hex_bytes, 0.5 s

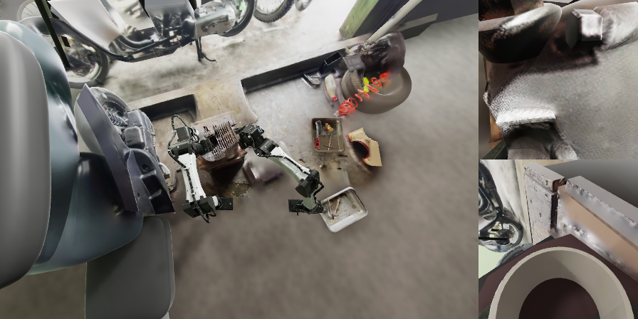R -17 814 330, -61 62 49, 28 75 -60, 77. L -195 795 242, 22 93 29, 90 -31 30, 83. Camera 1244, 0 98 22, 100 1 0

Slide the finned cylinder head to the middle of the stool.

7FC7DF8317F48078059F08487DE8068037F380A8B0
